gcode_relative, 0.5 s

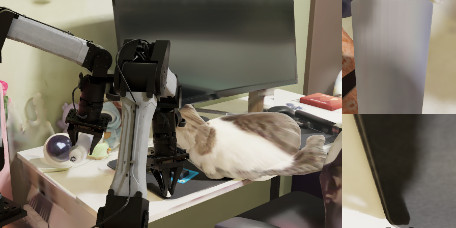R 311 -75 23, -14 -18 -97, 94 -32 -7, 15. L 230 138 105, -5 25 -97, 61 -76 -23, 40. Camera -550 -797 578, 73 61 -30, 64 -77 0

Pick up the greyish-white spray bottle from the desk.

T1 G91 G1 X-0.6 Y0.3 Z0.6 A0.0 B0.2 C-0.1 S8.7
T2 G91 G1 X0.2 Y0.2 Z1.6 A0.2 B-0.3 C-0.3 S35.9
